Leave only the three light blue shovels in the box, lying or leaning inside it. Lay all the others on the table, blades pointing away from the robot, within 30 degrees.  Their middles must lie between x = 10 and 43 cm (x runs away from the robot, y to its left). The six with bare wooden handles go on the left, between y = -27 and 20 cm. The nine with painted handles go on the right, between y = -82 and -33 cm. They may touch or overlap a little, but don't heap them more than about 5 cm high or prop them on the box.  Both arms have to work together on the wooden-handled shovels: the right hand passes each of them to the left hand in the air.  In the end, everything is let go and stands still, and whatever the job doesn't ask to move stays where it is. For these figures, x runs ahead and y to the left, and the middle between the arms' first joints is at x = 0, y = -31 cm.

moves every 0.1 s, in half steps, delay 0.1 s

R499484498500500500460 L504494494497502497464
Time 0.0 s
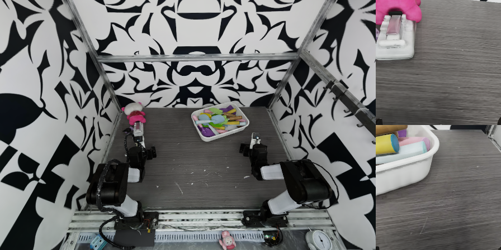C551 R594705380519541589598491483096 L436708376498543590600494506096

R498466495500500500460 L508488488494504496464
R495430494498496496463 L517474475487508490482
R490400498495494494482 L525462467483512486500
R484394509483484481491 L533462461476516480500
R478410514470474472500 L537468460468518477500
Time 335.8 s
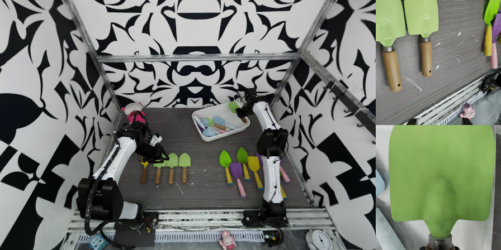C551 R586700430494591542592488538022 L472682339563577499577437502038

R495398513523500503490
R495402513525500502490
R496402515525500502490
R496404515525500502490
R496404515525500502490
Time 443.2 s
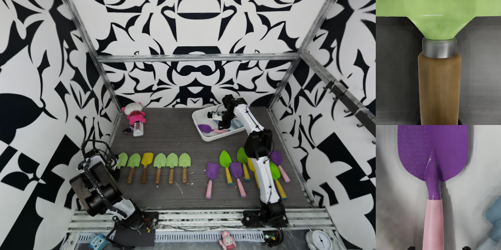C551 R551710412479597514524492597039 L399721327499600504600501500022

R491556495494502496500 L507502497
R489550496495500498500 L507502497
R489550494495500498500 L507502497
R489546494493500499500 L507502497
R490546491492500497500 L507502497
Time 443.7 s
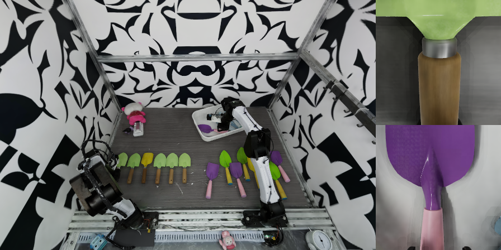C551 R551715413479597514524491597039 L399721327499600504600501500022

R490544491492500497500 L506502495
R490544491492500497500 L505502496
R490540491493502499500 L505502496
R493534490493502499500 L506502495
R492532488493502499500 L506502495
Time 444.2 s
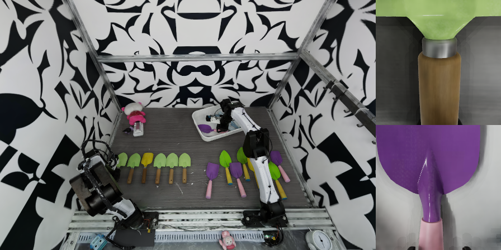C551 R550718414479597514524491597039 L399721327499600504600501500022

R493528485492500497500 L505502496
R493526485490500498500 L506502495
R493524485492500497500 L507502497
R494524487493500499500 L507502497
R494522487493500499500 L505502496
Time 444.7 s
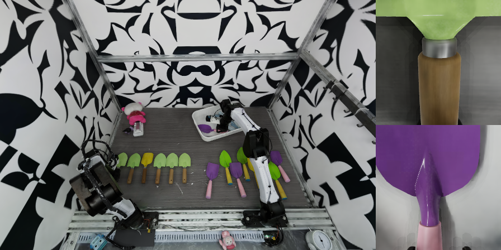C551 R550719414479597514524491597039 L399721327499600504600501501022

R493522485492500497500 L505502496
R493522485490500498500 L505502496
R493522485490500498500 L506502495
R494522487493500499500 L506502495
R495522485493500499500 L506502495
R494522483493500499500 L506502495
R495518485493500499500 L505502496
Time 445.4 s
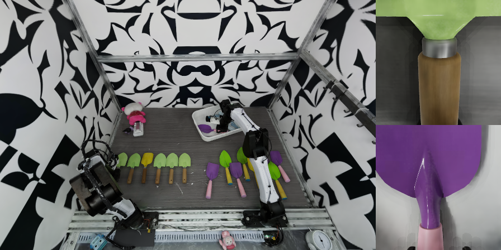C551 R550720414480597513524492597039 L399721327499600504600501501022

R494510487493500499500 L505502496
R492506488 L505502498
R492506488 L505502498
R494510487493500499500 L504502498
R495514485493500499500 L503502497
